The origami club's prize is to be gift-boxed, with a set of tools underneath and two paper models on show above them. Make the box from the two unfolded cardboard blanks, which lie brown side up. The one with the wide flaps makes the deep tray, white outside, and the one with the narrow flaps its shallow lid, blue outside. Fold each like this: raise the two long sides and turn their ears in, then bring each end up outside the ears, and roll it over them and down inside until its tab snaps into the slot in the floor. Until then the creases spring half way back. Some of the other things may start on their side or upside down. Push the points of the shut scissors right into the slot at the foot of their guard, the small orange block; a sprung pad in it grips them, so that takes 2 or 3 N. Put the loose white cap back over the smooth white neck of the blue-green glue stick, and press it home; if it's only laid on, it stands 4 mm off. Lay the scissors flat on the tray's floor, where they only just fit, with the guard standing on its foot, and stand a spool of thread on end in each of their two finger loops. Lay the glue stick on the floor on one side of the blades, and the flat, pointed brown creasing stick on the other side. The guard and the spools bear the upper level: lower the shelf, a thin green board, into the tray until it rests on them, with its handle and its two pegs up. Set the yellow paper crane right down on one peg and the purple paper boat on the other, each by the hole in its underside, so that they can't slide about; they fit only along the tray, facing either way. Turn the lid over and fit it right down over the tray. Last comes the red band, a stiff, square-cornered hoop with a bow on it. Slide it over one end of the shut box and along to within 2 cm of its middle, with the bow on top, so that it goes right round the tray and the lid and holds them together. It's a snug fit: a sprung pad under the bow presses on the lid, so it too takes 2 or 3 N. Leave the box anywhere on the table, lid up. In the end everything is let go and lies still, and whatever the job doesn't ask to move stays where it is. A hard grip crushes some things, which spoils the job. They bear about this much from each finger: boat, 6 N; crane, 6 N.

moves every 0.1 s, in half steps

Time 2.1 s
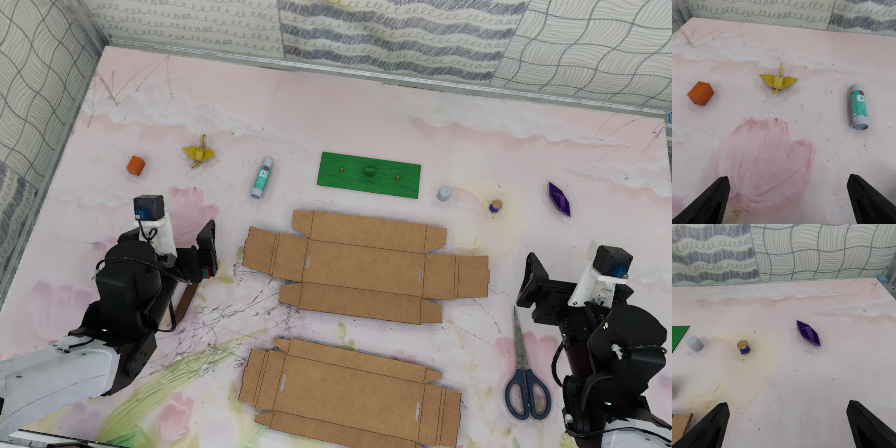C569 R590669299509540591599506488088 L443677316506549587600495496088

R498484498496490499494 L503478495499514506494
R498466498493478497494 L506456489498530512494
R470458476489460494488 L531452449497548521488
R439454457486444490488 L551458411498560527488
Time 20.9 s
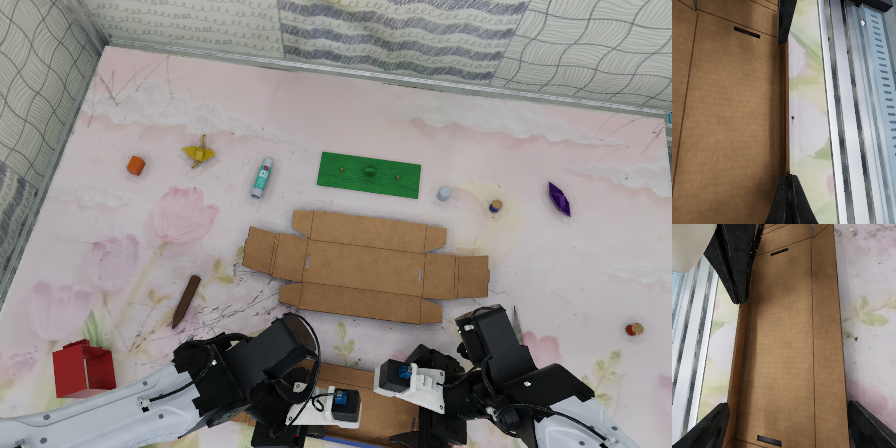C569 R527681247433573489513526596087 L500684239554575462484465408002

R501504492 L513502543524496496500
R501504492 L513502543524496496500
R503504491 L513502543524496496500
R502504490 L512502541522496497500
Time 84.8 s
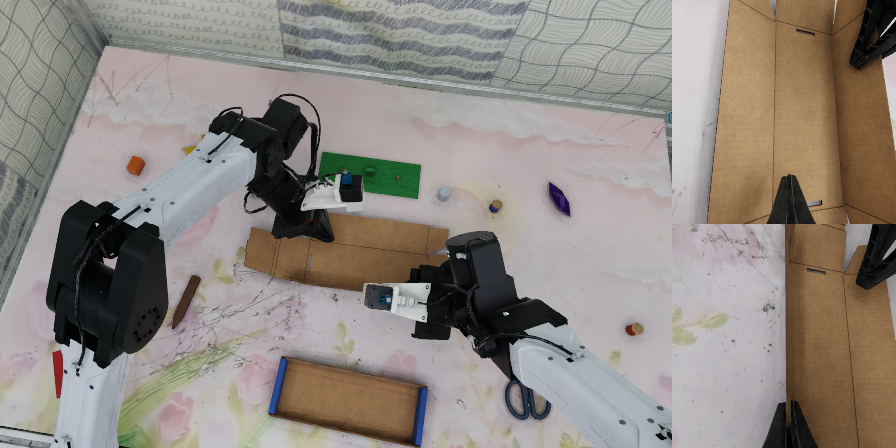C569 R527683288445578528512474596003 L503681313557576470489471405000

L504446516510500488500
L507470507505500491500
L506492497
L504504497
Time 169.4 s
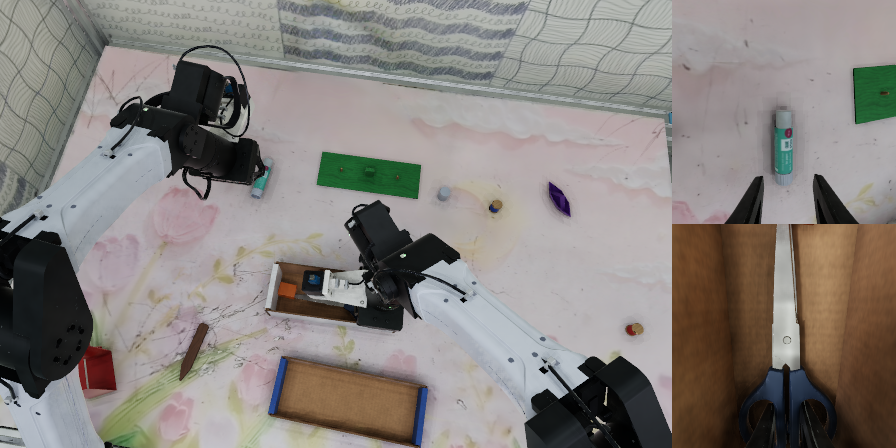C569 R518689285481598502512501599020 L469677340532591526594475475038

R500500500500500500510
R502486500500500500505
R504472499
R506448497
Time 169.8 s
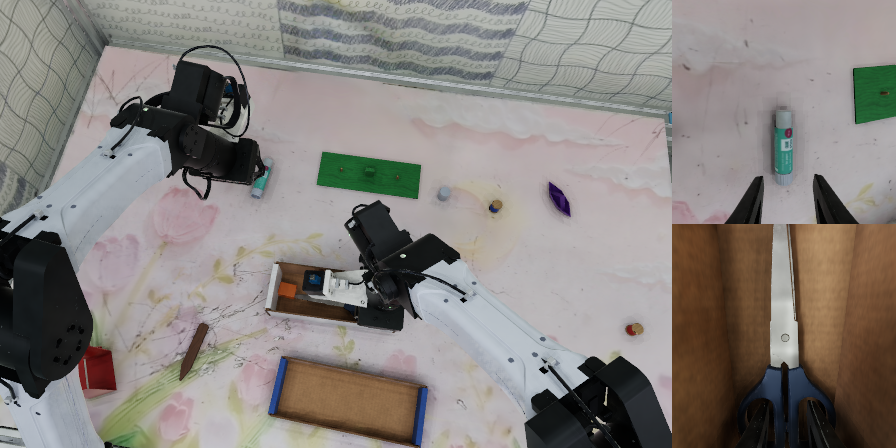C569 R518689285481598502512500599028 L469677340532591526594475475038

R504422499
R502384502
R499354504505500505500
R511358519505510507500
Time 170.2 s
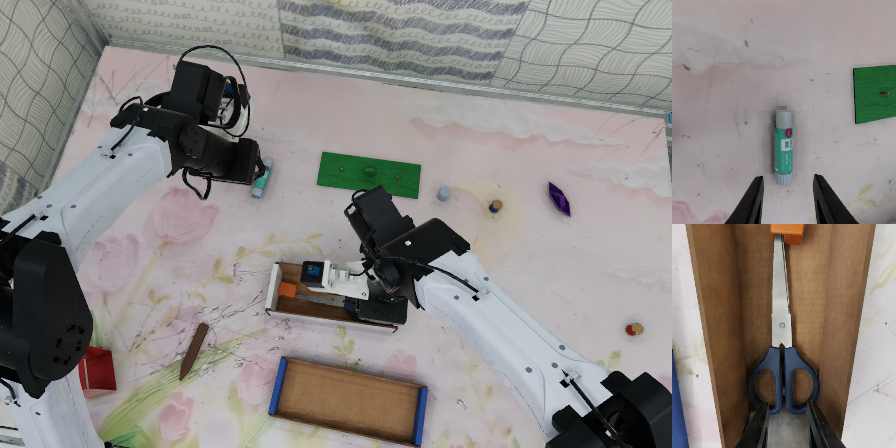C569 R518680286482598501512501599028 L469677340532591526594475475038

R529378528505522507500
R564434559503548508500
R586474588504568512500
R596494613506582513500
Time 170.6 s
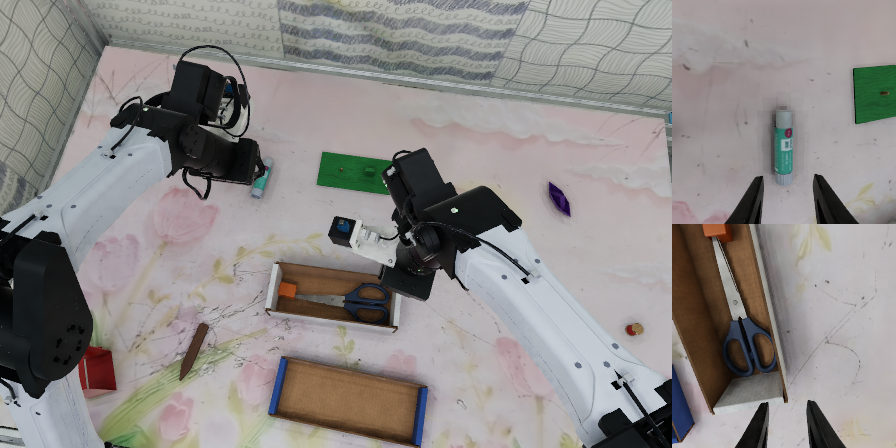C569 R529670296481598508537500593028 L469677340532591526594475475038

R591504632510588515500
R582512641515590516500
R578514644517590516500
R571506633517582516500
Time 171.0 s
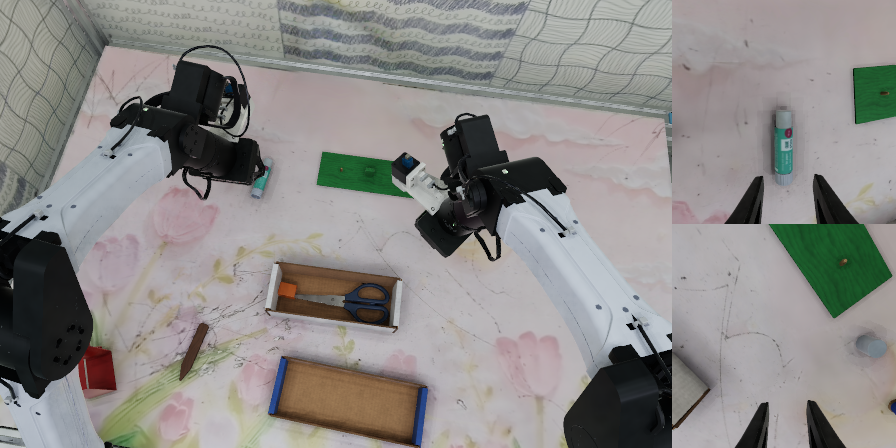C569 R544676316484597519575500566028 L469677340532591526594475475038

R563498622518572513500
R544490592516556512500
R529486572514542510500
R513480549511526508500
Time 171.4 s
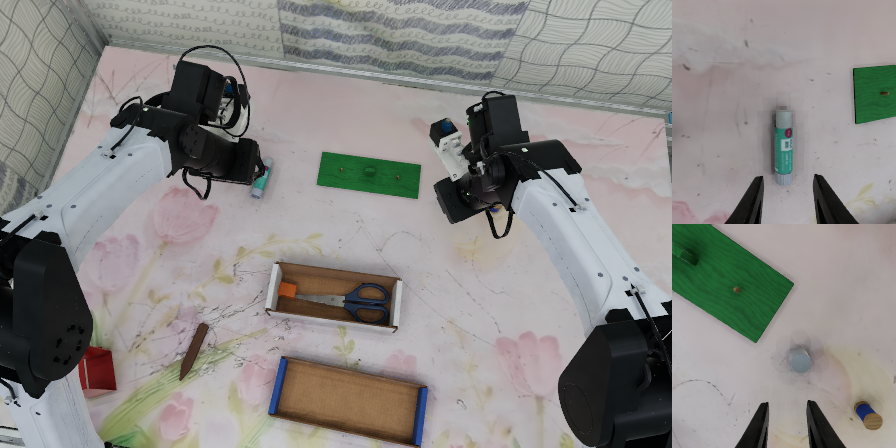C569 R552679328487596526591500542028 L469677340532591526594475475038

R503478534511514506500
R499478522509506505500
R497478521509502503500
R497478521509502503500
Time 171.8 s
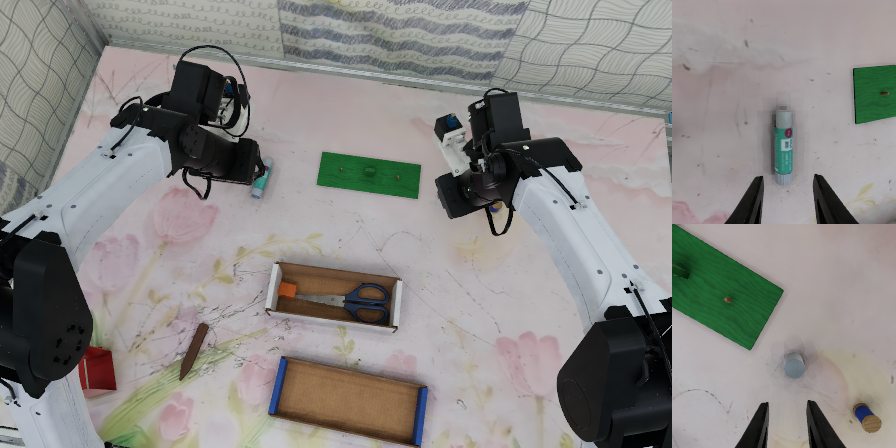C569 R553679329487595527593501538028 L469677340532591526594475475038

R497478521509500503500
R498484516506500501500
R500490510
R501496506
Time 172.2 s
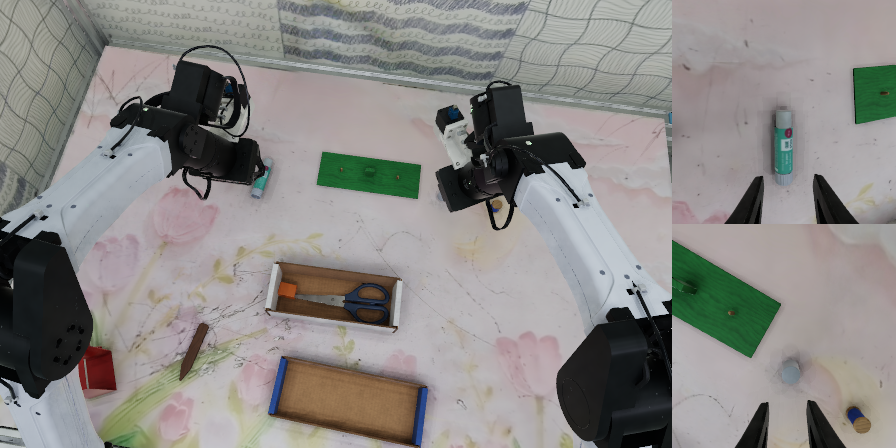C569 R552676331487594531593501537028 L469677340532591526594475475038

hold
hold
hold
hold
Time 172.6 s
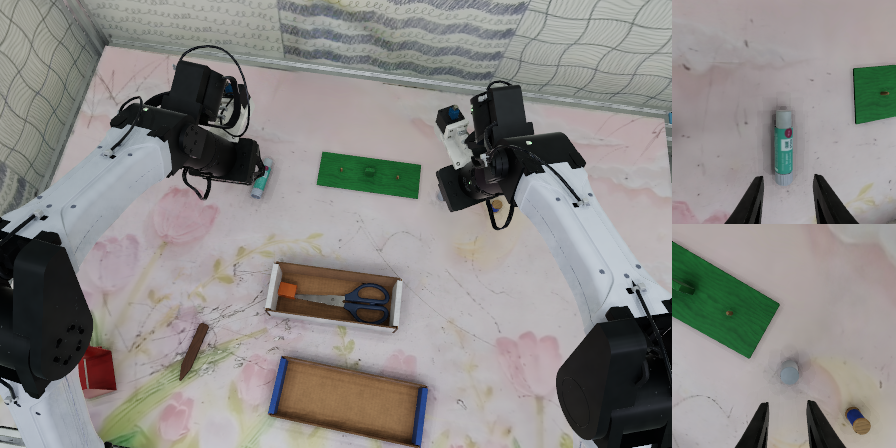C569 R553676332487594530593501537028 L469677340532591526594475475038

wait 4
L506500497505500519500
L512500496510500539500
L515500494514500554500
L515502490516498562500
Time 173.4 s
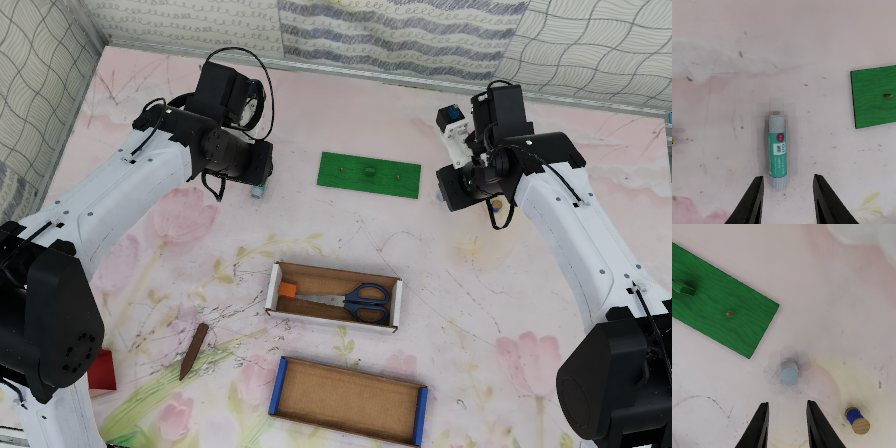C569 R553676332487594531593501537028 L473675340519593532595490471038

L500508488514494569500
L484516488513490573500
L474522492506488556500
L468526491500490538500
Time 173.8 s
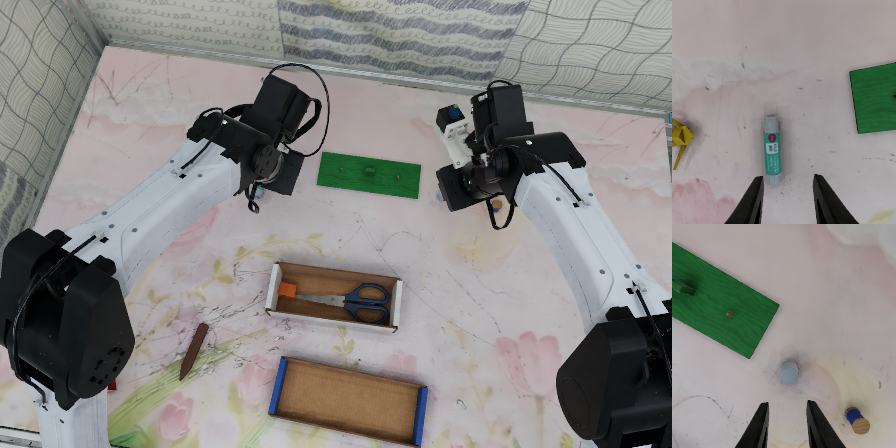C569 R553676332487594531593501537028 L477674339495591540594518471038

L464524491498490525500
L469518495496492517500
L475518496496494513500
L479520495496494511500
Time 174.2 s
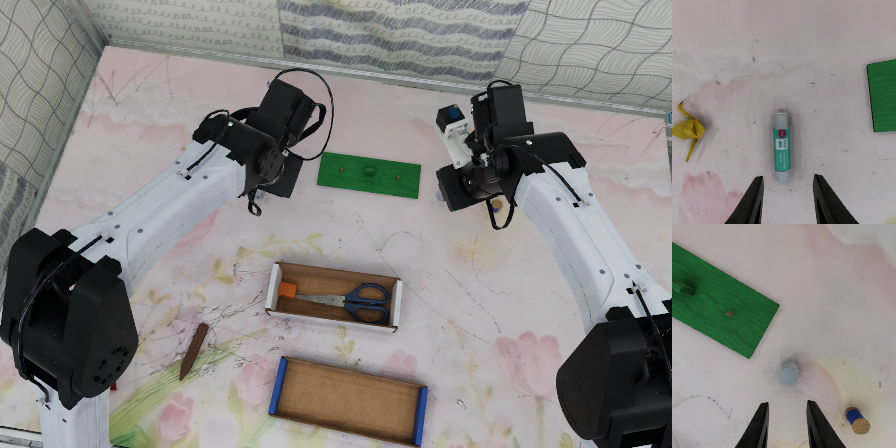C569 R553676332487594531593501537028 L475675339489591540593523473038

L483518494495496509500
L489514496497496505500
L495506497
hold
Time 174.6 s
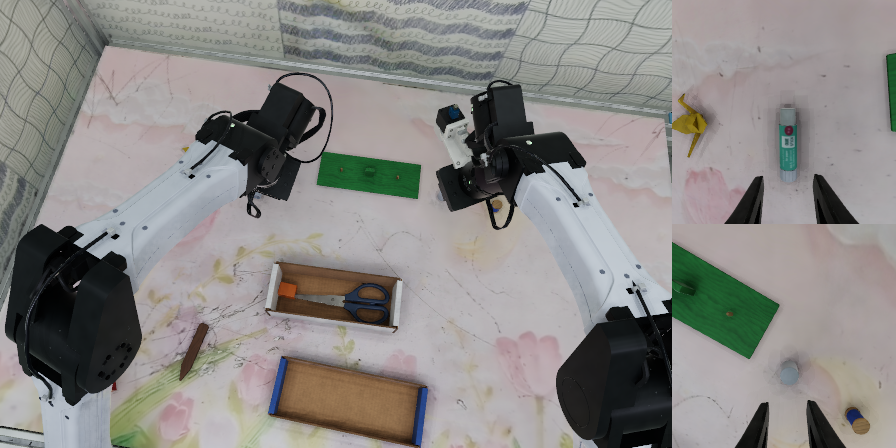C569 R553676332487594531593501537028 L473676338486591539593526475038

hold
hold
R499520504500500500514 L497520507
R500534510502500500514 L494534511
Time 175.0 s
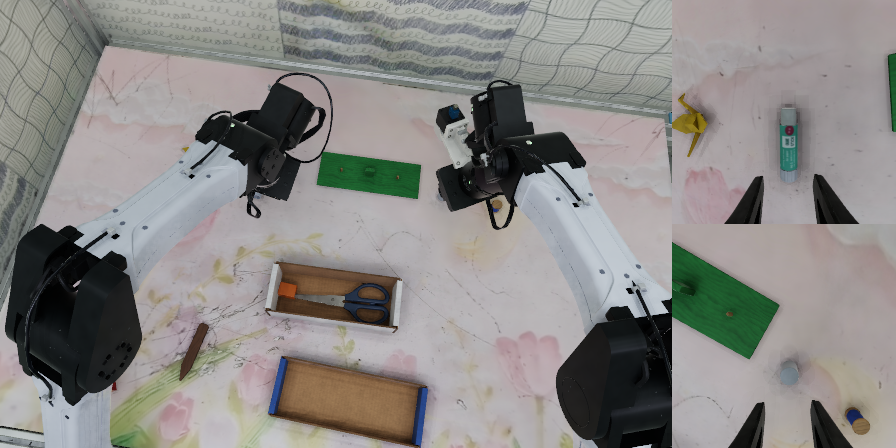C569 R553676332487594531593501537037 L473677339485591539593526475038

R500538510500500500508 L492538511
R499544508 L494542511
R501544504 L497538509
R501540506 L501536508
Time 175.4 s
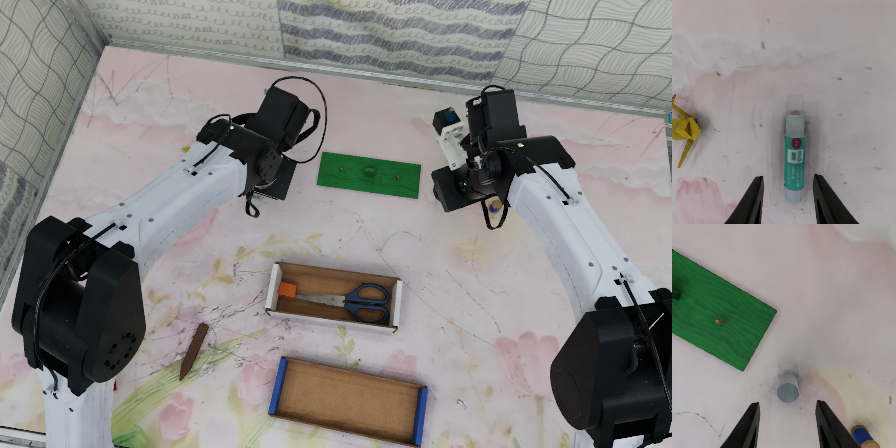C569 R552681334487594531593501537041 L471682340484591538594526477038

R501534504 L503530506
R500532502 L503528506
R500532500 L505526505
R500534498 L503528504500504500500
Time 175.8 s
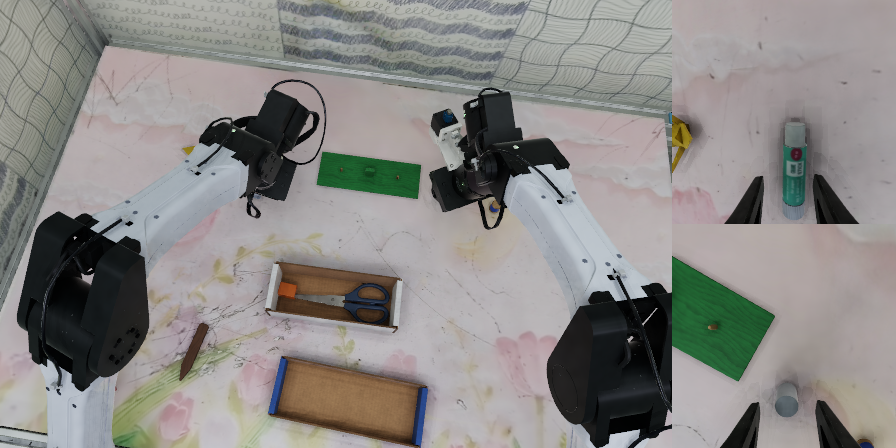C569 R552683335487594532593500537041 L471685342484591539594526477038

R500536498 L502530502
R499534496 L502528502
R499528496 L502522500
R501522494 L502516500
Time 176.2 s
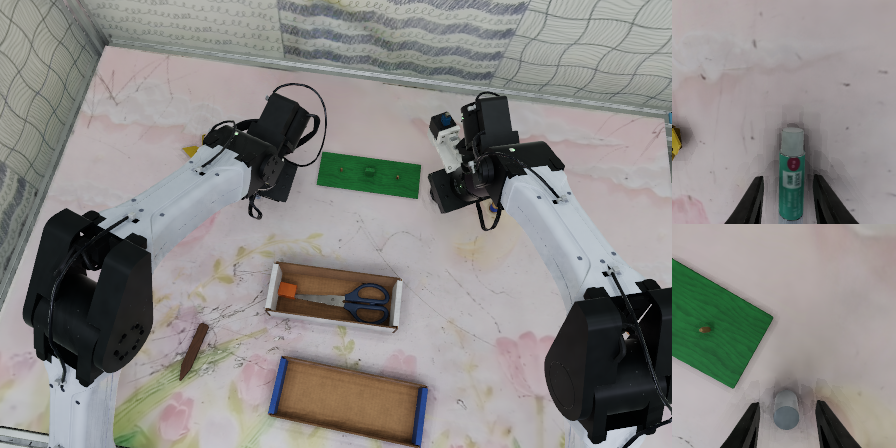C569 R552686335487594532593500537041 L471687342484591539594526477038

R501518494 L502512498
R501518494 L502512498
R501514494 L502512498
R500510498 L501512496
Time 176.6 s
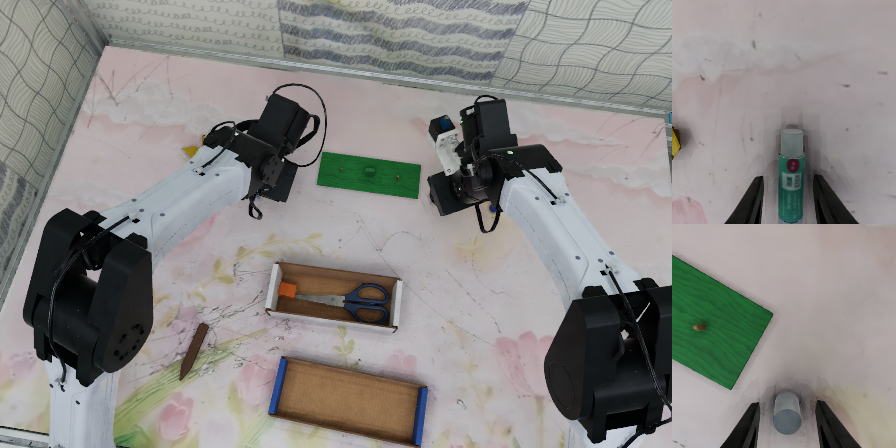C569 R552688335487594531593501537041 L471687342484591539594526477038

R500506498 L499510496
L502506498
hold
hold
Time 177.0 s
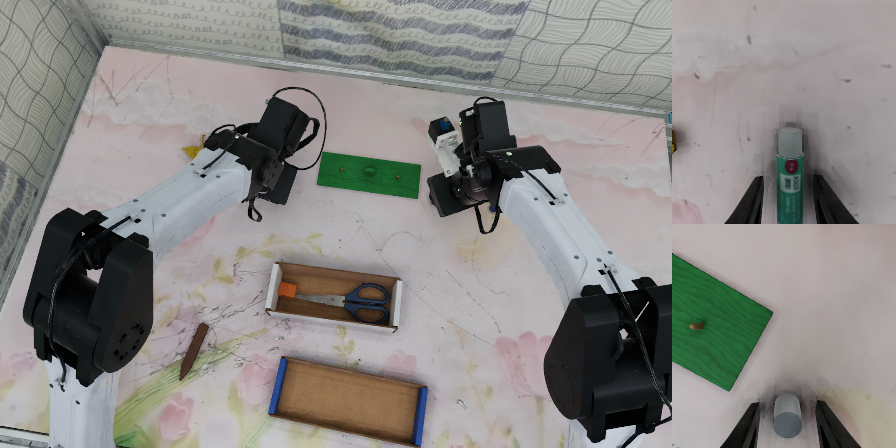C569 R552688335487594531593501537041 L471688342484591539593526476038

hold
R500498500502500502495 L502500500498500498495
R500498500502500502495 L500500500498500498495
R500496500500500500492 L500500500498500500492
